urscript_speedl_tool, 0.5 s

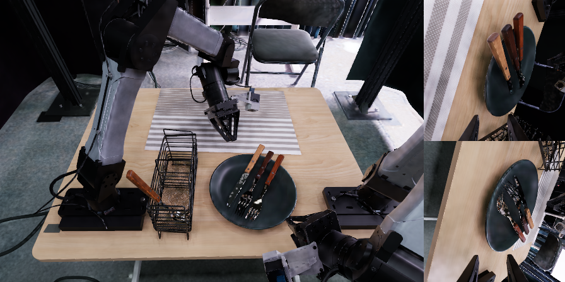R 166 485 208, -32 70 64, -32 -72 62, 33. L 51 487 460, 32 69 -65, 29 -73 -62, 34. Camera 562, 0 74 67, 100 -1 0

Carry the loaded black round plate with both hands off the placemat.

speedl(in_tool([0.000, -0.001, -0.001, 0.00, 0.00, 0.00]), a=5) # right
rq_move(163) # right
speedl(in_tool([0.000, -0.001, 0.001, 0.01, 0.00, 0.00]), a=5) # left
rq_move(163) # left
